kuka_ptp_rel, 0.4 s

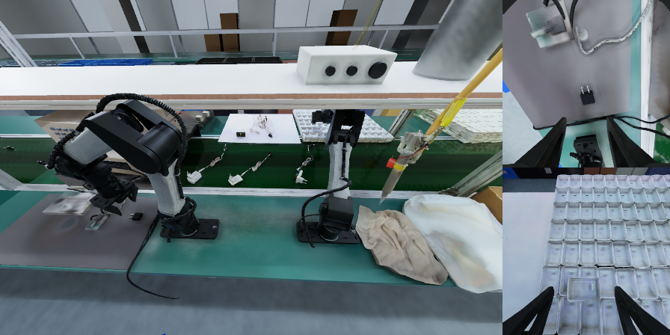R joints -13 154 148 -43 -9 -10, 652 -368 93, 67 0 -74, 0 -100 0, 83. L joints 80 77 50 -57 -1 4, 39 468 83, 1 11 -99, 97 -25 -2, 56. Camera -252 0 559, 72 4 -69, 4 -100 -2

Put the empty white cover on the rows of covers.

END
